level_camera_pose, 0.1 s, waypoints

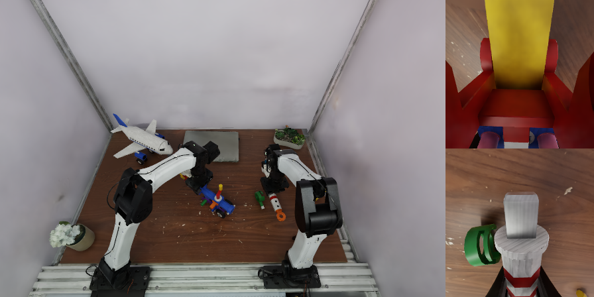R 215 833 431, 1 100 -3, 97 0 23, 28. L -90 817 444, 0 100 -1, 62 1 79, 52. Camera 896, 0 78 63, 100 -1 0
R554708358501600497597500523028 L478704361500600499562501579052

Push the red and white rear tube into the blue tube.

R549701355501600499595500532014 L474706361501600500564499577038
